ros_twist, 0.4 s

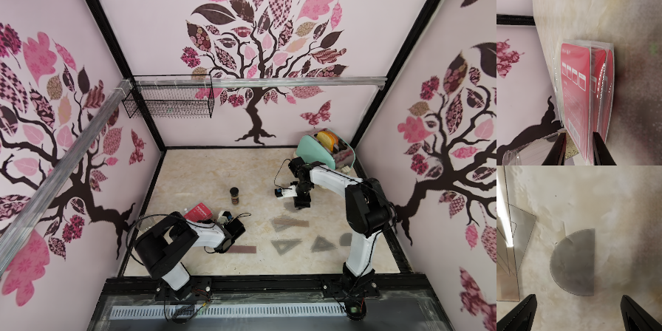R 345 -168 59, 5 4 -100, 100 1 5, 78. L 239 269 50, 64 62 -46, -33 -32 -89, 24. Camera -129 64 881, 64 -1 -76, -2 -100 -1

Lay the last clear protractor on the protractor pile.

right_twist: {linear: {x: 0.001, y: 0.001, z: -0.001}, angular: {x: 0.01, y: 0.01, z: 0.01}}
right_gripper: {position: 0.078}
left_twist: {linear: {x: -0.009, y: -0.009, z: 0.107}, angular: {x: 0.00, y: 0.00, z: 0.00}}
left_gripper: {position: 0.024}
